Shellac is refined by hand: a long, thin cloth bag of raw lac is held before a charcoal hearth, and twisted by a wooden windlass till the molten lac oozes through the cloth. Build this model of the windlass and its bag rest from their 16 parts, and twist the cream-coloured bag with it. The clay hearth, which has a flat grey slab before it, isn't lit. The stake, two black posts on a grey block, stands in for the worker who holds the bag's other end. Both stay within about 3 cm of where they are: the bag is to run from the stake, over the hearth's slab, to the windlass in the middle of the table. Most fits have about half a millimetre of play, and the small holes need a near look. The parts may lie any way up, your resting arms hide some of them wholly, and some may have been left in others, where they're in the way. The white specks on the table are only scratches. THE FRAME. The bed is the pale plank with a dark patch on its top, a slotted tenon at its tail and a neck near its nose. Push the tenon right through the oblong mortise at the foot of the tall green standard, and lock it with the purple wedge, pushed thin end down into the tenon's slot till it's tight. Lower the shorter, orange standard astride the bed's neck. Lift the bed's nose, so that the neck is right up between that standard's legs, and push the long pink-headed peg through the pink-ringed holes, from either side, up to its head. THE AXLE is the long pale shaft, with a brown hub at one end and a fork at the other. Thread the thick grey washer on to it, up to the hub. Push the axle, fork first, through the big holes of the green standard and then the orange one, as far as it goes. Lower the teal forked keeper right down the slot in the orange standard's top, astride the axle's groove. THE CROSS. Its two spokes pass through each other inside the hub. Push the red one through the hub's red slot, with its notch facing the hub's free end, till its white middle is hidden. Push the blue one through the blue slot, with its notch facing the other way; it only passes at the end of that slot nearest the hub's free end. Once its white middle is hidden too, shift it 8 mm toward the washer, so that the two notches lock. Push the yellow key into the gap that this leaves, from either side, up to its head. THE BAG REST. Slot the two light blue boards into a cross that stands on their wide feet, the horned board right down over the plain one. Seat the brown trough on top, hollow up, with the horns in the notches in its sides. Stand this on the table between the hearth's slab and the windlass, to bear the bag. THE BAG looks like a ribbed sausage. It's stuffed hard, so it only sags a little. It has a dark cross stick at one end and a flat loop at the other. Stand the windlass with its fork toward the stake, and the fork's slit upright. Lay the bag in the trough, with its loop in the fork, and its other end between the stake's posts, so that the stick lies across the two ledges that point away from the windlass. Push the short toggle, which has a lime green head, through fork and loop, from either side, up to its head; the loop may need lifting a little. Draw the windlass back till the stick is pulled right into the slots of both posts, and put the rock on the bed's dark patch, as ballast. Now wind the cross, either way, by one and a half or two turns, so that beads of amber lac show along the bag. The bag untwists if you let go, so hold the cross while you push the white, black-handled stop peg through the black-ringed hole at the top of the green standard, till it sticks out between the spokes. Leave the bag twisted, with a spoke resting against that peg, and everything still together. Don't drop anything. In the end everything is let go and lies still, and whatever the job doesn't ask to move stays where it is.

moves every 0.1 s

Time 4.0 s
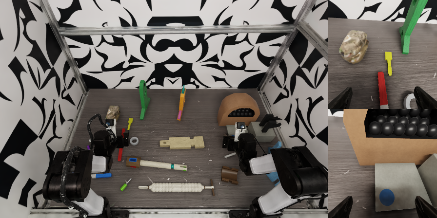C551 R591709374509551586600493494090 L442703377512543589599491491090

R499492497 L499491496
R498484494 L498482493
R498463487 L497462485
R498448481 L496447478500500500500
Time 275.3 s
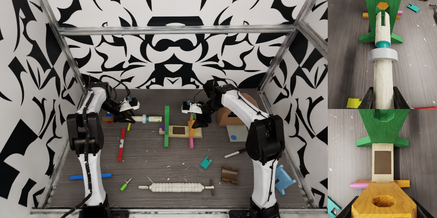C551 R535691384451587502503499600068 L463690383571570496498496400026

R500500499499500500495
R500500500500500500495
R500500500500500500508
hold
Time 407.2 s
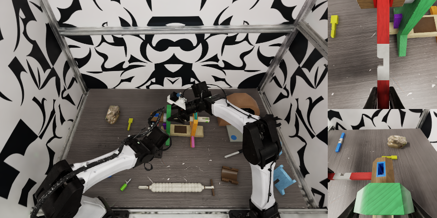C551 R505679386414551506506498600064 L487694351506581558599501488016

L508472522514498493500
L508473521513497493500
L509473521513497493500
R500500498 L509475520512497493500
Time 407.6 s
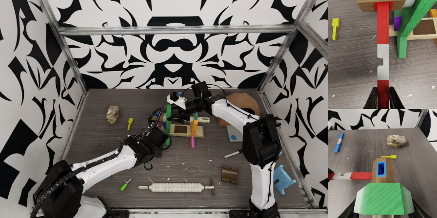C551 R505679387414551507507499600064 L487693352506580560599502488016

R500500497 L508477518511498493500
R500500496 L508479516510498494500
R500500496 L507483514508498494500
R500499496 L506490508505499496500
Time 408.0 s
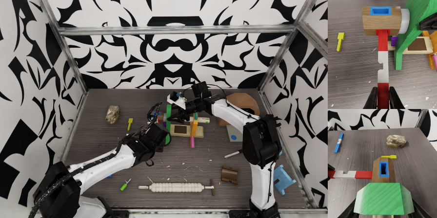C551 R505679387414551507507499600064 L489686357508572569600498491016

R500499497 L503502499
R500499497 L502508495497501499500
R500499497 L502510493495502500500
R500500498 L501511491495502500500
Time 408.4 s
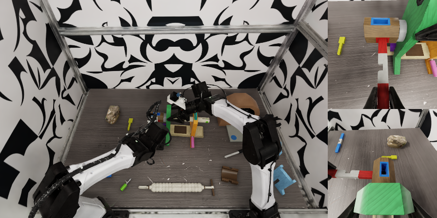C551 R505679387414551506506499600064 L489685359508570571600497491016

L501511491495502501500
L501511492495502501500
L501511492495502501500
L500511492495502501500
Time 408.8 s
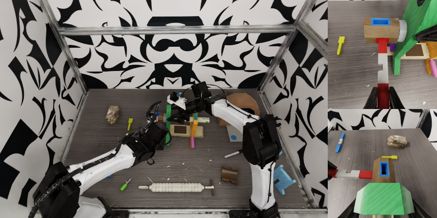C551 R505679386414550506506499600064 L489685359509570571600496492016

L500510492495502501500
L500510492495502502500
L499510493496502502500
L498510494496502502500
L498509494496501502500
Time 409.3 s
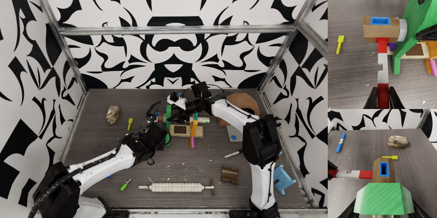C551 R505679386414550505505499600064 L489685358509570570600496492016

L498508495496501502500
L499507495497501502500
L498506497497501502500
L498506497498501502500
L498505497
L499505497
L498505497
L498505498
R501500502 L498504498
R501500502 L498504498
R501500502 L498504498
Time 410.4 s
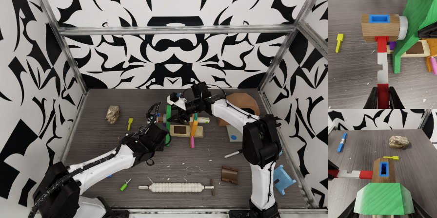C551 R504679385414550504504499600064 L489686358509571569600496491016

R501500502 L499503498
R501500502 L499503498
R501500503 L499502499
R501500503 L499502499
R501500503
R501500503 L500501501
R501500503 L500501502
R501500503 L500500504
R501500503 L502500506501500500500
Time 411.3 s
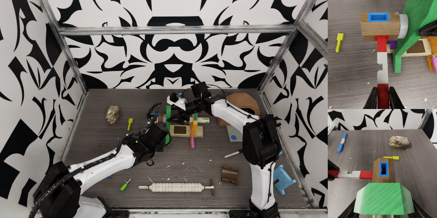C551 R504679385414550504504499600064 L489687358509572569600497490016

R501500503 L502498508
R501500503 L502497509502499500500
R501500503 L502496512
R501500502 L503494515503499499500
